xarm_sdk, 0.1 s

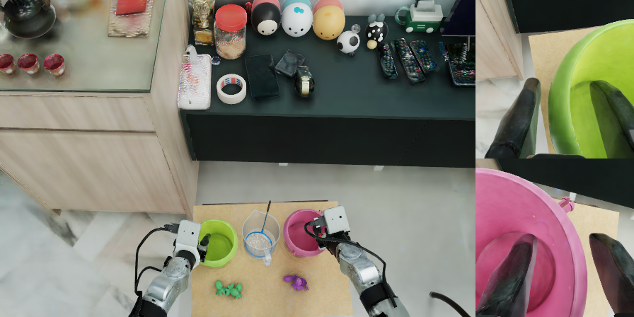R 408 -180 252, 77 19 -61, 23 -97 -2, 38. L 397 138 250, 74 -22 -63, -28 -96 0, 37. Camera 59 32 1295, 46 -1 -89, -5 -100 -2
right.set_servo_cartesian([408.4, -180.4, 252.1, -178.3, -52.0, 11.7])
right.set_gripper_position(453)
left.set_servo_cartesian([396.8, 137.7, 250.0, 179.8, -50.8, -16.2])
left.set_gripper_position(445)

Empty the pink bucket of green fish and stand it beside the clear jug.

right.set_servo_cartesian([403.6, -185.8, 261.4, -179.7, -51.6, 12.7])
right.set_gripper_position(461)
left.set_servo_cartesian([395.4, 141.7, 265.4, 180.9, -51.7, -17.0])
left.set_gripper_position(453)
